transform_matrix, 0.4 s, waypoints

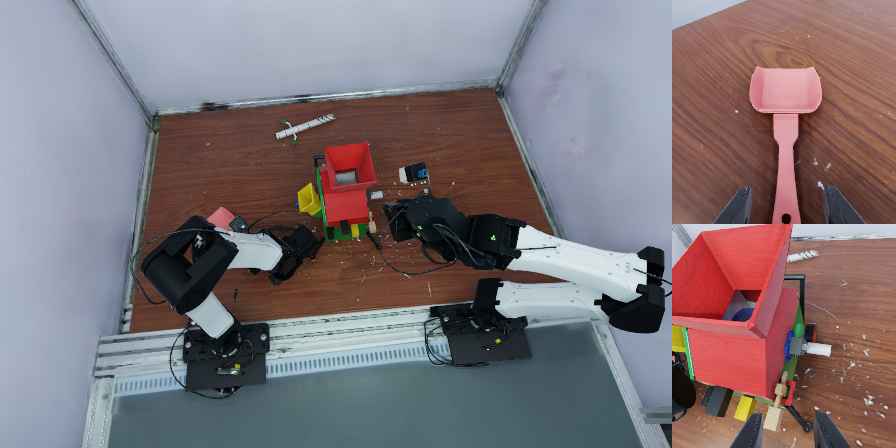R 197 -100 231, 77 35 -54, 28 -94 -21, 28. L 240 258 35, 63 59 -50, 69 -73 1, 41. Camera -199 45 936, 46 -2 -89, -9 -100 -2
right matrix: 0.576 0.280 0.768 0.197 -0.014 -0.936 0.352 -0.100 0.817 -0.214 -0.535 0.231; gripper: 0.028
left matrix: 0.357 0.686 0.634 0.240 0.346 -0.727 0.593 0.258 0.868 0.008 -0.497 0.035; gripper: 0.041

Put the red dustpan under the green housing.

left matrix: 0.356 0.687 0.634 0.264 0.339 -0.727 0.597 0.283 0.871 0.002 -0.492 0.015
